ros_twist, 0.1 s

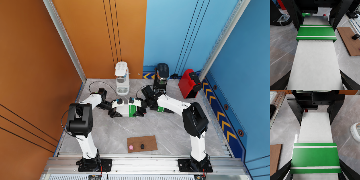R 335 69 105, 0 70 -71, 100 1 1, 87. L 337 166 88, 0 -79 -62, -100 0 -1, 81. Camera -123 59 877, 64 1 -76, 1 -100 0

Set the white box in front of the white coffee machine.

right_twist: {linear: {x: -0.002, y: 0.027, z: 0.000}, angular: {x: 0.00, y: 0.00, z: 0.00}}
right_gripper: {position: 0.046}
left_twist: {linear: {x: 0.000, y: 0.000, z: 0.000}, angular: {x: 0.00, y: 0.00, z: 0.00}}
left_gripper: {position: 0.041}
